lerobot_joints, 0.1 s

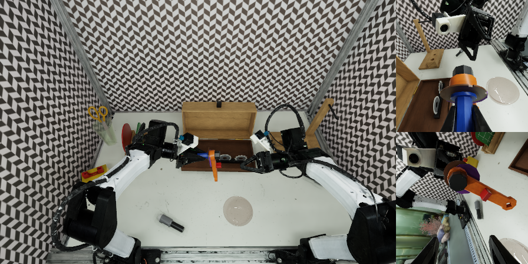R joints 10 79 55 -33 -73 9, 253 -93 233, -3 97 -25, 41 -21 -89, 60. L joints -17 88 61 -17 68 49, 298 54 232, -1 -96 -27, -99 4 -11, 21. Camera -119 57 879, 63 1 -77, 0 -100 -2
{"right_j1.pos": 10.1, "right_j2.pos": 78.9, "right_j3.pos": 55.2, "right_j4.pos": -33.1, "right_j5.pos": -73.2, "right_j6.pos": 9.3, "right_grip.pos": 63, "left_j1.pos": -16.8, "left_j2.pos": 88.0, "left_j3.pos": 61.1, "left_j4.pos": -16.7, "left_j5.pos": 67.5, "left_j6.pos": 48.5, "left_grip.pos": 22}

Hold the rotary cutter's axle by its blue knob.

{"right_j1.pos": 9.9, "right_j2.pos": 77.4, "right_j3.pos": 48.2, "right_j4.pos": -8.3, "right_j5.pos": -74.9, "right_j6.pos": 47.7, "right_grip.pos": 63, "left_j1.pos": -17.0, "left_j2.pos": 96.2, "left_j3.pos": 70.8, "left_j4.pos": -38.4, "left_j5.pos": 69.2, "left_j6.pos": 64.0, "left_grip.pos": 0}
